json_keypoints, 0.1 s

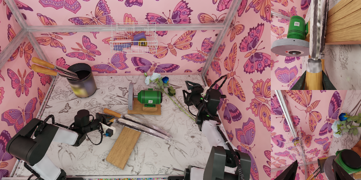R 409 -318 254, 94 28 -18, -19 1 -98, 61. L 318 78 88, 50 -80 -34, -45 10 -89, 25. Camera -119 -51 882, 63 0 -77, -1 -100 -1
{"right": {"points": [296.1, -352.5, 274.8, 416.8, -318.8, 293.5, 401.4, -317.7, 213.5]}, "left": {"points": [258.4, 173.1, 129.5, 308.1, 79.8, 68.3, 328.6, 75.4, 108.3]}}

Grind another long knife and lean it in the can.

{"right": {"points": [296.1, -352.4, 274.7, 416.8, -318.8, 293.7, 401.6, -317.7, 213.6]}, "left": {"points": [265.4, 174.1, 201.3, 335.0, 85.3, 159.4, 343.9, 86.0, 177.3]}}
